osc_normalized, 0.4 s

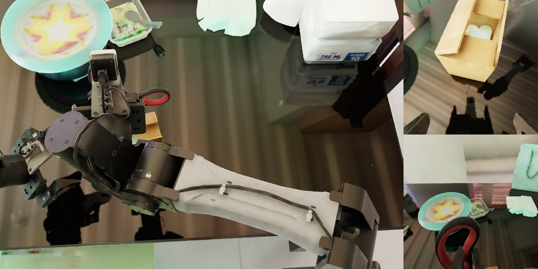R 324 108 305, 96 11 -27, 9 -99 -8, 9. L 258 233 100, 32 -63 -70, -89 -46 1, 92. Camera -4 -4 858, 38 -5 -92, -6 -100 4

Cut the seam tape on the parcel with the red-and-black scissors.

[-0.003, -0.003, 0.002, 0.000, 0.000, 0.000, 1.00, 0.000, 0.000, 0.000, 0.000, 0.000, 0.000, -1.00]
